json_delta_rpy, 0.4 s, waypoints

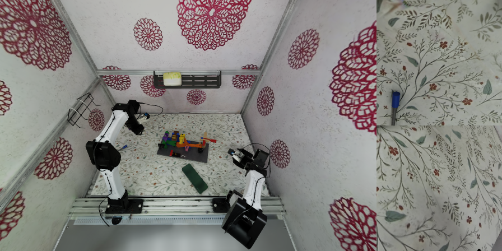R 262 -370 140, 77 18 -61, 60 -52 60, 52. L 407 273 190, 14 6 -99, -62 -77 -13, 41. Camera -118 -61 887, 64 -1 -77, -1 -100 0

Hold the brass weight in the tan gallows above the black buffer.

{"right": {"position": {"x": -15.4, "y": -46.8, "z": -13.2}, "rotation": {"roll": 2.1, "pitch": 21.8, "yaw": -19.7}, "grip": 0.64}, "left": {"position": {"x": 9.4, "y": 125.2, "z": -84.6}, "rotation": {"roll": 4.5, "pitch": 16.2, "yaw": -10.9}}}
